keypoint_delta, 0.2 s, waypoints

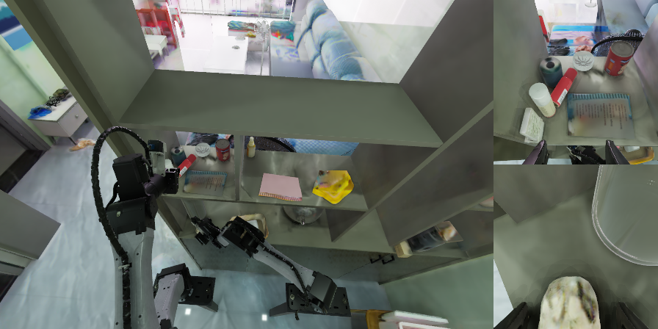R -219 1113 404, -58 71 40, 57 0 82, 71. L -223 510 371, 5 53 85, 100 -1 -5, 47. Camera 1127, 2 79 62, 100 -3 0

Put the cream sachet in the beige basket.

R500502499504502504499502496 L501501499494498502503497502
